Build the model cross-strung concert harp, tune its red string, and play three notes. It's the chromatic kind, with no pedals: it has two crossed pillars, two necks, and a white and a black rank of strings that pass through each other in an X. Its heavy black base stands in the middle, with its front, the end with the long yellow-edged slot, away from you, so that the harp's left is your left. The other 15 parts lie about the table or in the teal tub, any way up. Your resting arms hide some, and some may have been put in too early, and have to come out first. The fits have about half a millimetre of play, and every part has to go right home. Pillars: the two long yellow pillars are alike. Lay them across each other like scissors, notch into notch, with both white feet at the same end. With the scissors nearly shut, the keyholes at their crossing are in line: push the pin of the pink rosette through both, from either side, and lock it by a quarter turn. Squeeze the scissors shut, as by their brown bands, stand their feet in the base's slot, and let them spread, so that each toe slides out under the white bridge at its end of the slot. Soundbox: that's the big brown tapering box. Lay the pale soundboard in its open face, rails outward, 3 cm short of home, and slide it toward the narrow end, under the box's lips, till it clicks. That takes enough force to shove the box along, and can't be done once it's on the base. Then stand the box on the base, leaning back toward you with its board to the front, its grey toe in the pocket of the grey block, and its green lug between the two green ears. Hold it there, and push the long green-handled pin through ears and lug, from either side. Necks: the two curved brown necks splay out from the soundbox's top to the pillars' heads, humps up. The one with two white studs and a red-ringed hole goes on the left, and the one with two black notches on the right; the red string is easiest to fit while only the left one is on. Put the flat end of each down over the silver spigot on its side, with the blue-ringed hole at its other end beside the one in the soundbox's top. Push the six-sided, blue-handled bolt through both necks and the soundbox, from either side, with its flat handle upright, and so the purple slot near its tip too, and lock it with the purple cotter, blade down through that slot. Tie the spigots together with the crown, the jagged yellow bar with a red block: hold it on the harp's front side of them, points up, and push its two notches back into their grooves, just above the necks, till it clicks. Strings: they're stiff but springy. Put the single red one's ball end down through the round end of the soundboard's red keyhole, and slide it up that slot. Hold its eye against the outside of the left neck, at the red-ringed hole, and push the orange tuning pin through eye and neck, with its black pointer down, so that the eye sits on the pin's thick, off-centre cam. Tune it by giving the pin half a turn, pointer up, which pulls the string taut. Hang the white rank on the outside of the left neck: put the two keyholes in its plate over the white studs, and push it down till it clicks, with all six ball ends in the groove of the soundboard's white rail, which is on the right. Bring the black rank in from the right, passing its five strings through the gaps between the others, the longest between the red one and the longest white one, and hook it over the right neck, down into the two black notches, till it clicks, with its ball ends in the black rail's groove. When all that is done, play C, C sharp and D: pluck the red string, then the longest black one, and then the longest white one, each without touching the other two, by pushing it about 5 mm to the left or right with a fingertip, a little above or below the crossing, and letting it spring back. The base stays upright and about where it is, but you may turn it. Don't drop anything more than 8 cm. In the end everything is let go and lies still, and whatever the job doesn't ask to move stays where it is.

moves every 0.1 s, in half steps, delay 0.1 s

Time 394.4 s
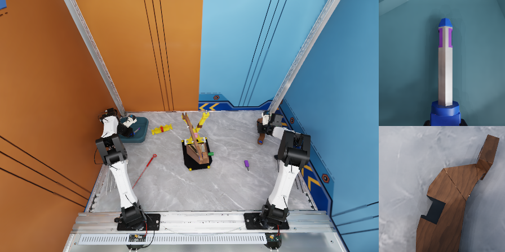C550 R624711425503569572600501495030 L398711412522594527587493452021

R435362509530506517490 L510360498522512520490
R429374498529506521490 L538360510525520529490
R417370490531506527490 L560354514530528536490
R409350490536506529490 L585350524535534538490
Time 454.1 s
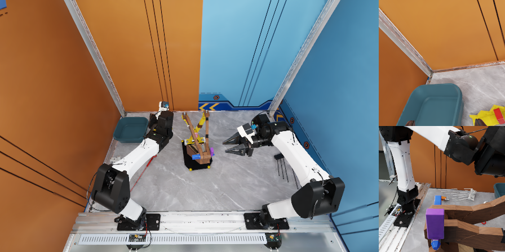C550 R537638337402513487487502599037 L452649397458526587584548527048

L524586536506500464500
L522590532507500461500
L521592529505500462500
L518592525505498462500
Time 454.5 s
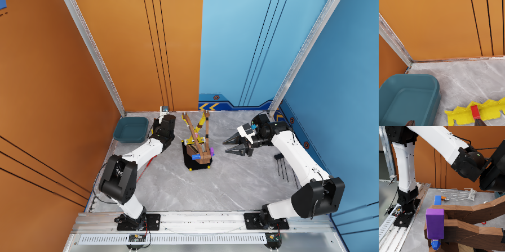C550 R537638337402513487487502599037 L454663402461531587590534528048

L517592524505498462500
L516594522503498463500
L515594518503496463500
L511566513503498473500
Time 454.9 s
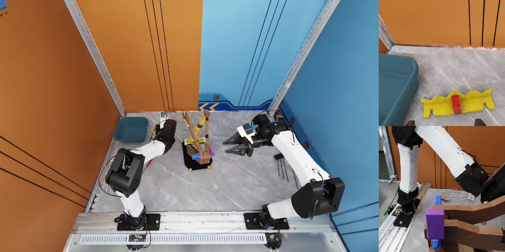C550 R537638337402513487487502599038 L455678404465537586594518530048

L510558509502498476500
L508552505501498480500
L506556506499498481500
L505560502496498484500
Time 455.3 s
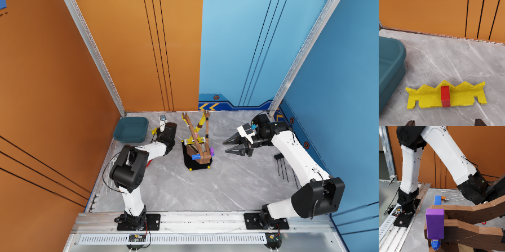C550 R537638337402513487487502599038 L456685405468540586594508532048

L505548502498498488500
L504540501498498490500
L504534501497500492500
L502536499496500495500
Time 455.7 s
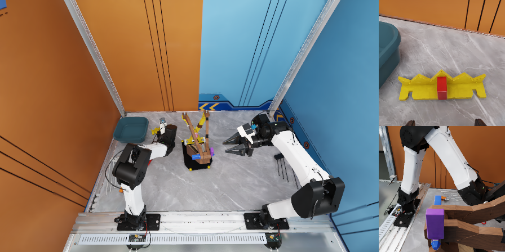C550 R537638337402513487487502599038 L456692405469542585594502533048

L501536497494500496500
L499538498494500496500
L501538497495500498500
L499536498
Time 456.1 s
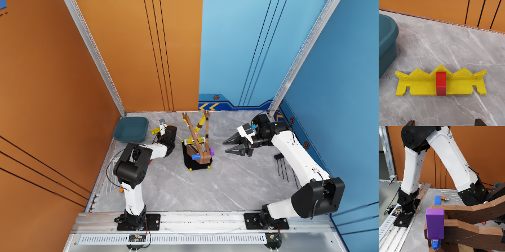C550 R537638337402513487487502599038 L456694405469544585594500534048

L501530497
L501522497
L502518499
L502518499
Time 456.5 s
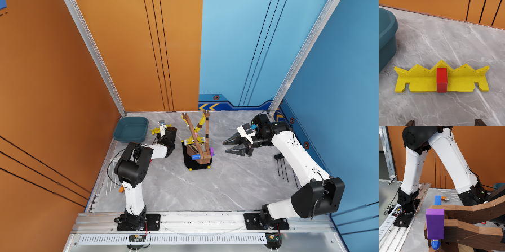C550 R537638337402513487487502599038 L456696405469544584594500534048

L501518497
L501520497
L501518497
L502512499
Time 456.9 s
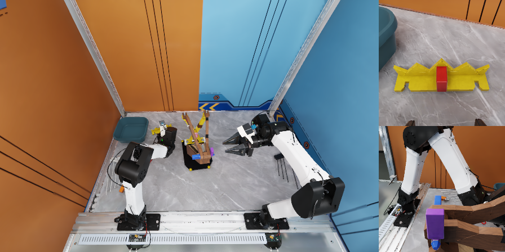C550 R537638337402513487487502599038 L456698405470545584594500534048

L502504499
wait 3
L496506518
L492514537501502497500
L484522555
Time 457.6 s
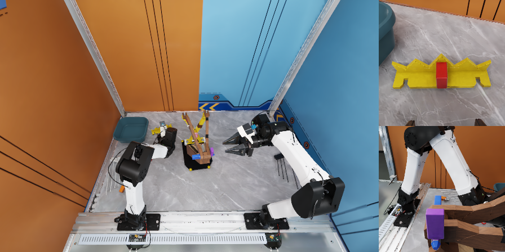C550 R537638337402513487487502599038 L456700405470546584594501534048

L481518564
L486506560504502501500
L492498554505502502500
L496494546505504502500
